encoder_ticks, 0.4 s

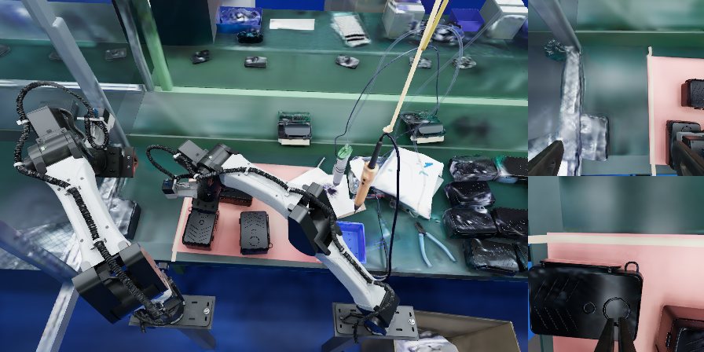R joints 58 141 135 -70 -10 -30, 258 210 86, -1 31 -95, 100 0 -1, 4. L joints 38 75 84 -68 22 32, 279 395 266, 61 -1 -80, -1 -100 1, 94. Camera -164 23 891, 56 2 -83, 5 -100 1
2708,3647,3586,1256,1933,1704,4,2475,2903,2999,1277,2299,2408,94

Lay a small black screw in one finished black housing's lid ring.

2711,3638,3524,1317,1936,1707,0,2475,2903,2999,1277,2299,2408,94
